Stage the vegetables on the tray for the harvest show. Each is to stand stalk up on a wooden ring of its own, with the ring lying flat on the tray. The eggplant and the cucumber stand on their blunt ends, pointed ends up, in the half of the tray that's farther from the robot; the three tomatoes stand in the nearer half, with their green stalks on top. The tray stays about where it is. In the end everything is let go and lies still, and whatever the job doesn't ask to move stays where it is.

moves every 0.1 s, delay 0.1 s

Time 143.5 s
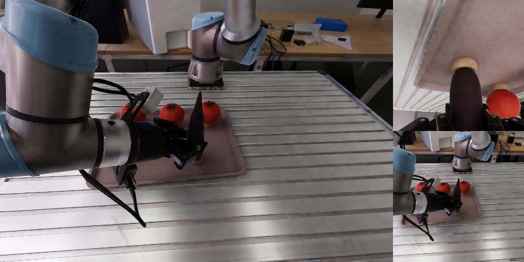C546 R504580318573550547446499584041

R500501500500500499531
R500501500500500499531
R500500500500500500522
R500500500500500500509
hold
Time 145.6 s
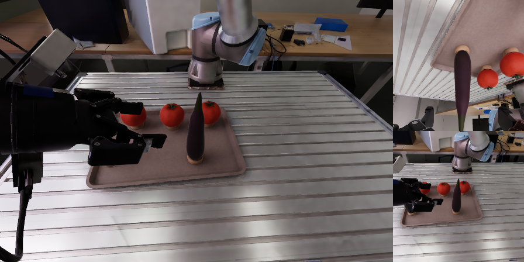C546 R484554305573549547446500584088

hold
hold
hold
hold
hold
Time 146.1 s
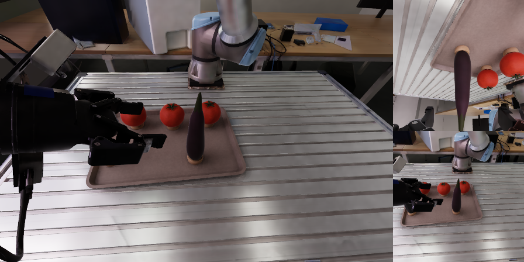C546 R484554305573549547446500584088

hold
hold
hold
hold
hold
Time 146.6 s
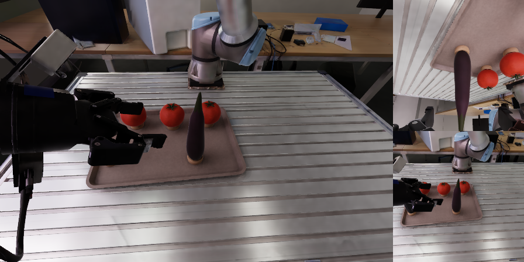C546 R484554305573549547446500584088

done
